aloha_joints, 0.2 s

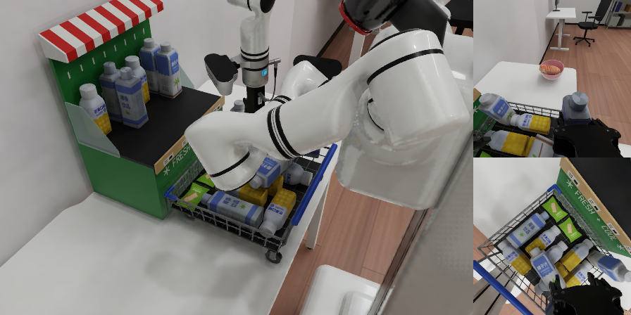R joints 93 91 -142 -77 91 91 -330, 294 -57 230, 0 -14 -99, 78 -62 9, 61. L joints -55 -107 150 119 -29 -57 -34, 171 -144 215, 12 -69 -72, -99 -16 -1, 46. Camera 6 646 783, 33 -68 -65, -90 -44 0
[-0.962, -1.860, 2.623, 2.085, -0.500, -1.002, -0.594, 0.75, 1.620, 1.590, -2.476, -1.342, 1.593, 1.584, -5.758, 0.99]

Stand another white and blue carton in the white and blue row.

[-0.958, -1.853, 2.622, 2.091, -0.497, -0.996, -0.592, 0.04, 1.620, 1.590, -2.476, -1.342, 1.593, 1.584, -5.758, 1.00]
